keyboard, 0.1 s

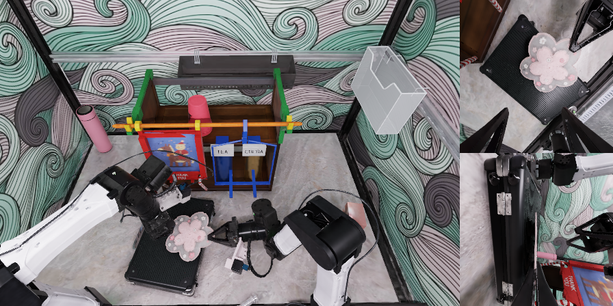R -61 783 336, -98 21 -5, -21 -98 -2, 3. L -197 694 345, 14 98 14, 56 4 -83, 80. Camera 880, -1 76 65, 100 1 0

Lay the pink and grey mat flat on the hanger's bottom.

R> r2 x3 L> d5 r20 w13 i5 e3 l6 x1
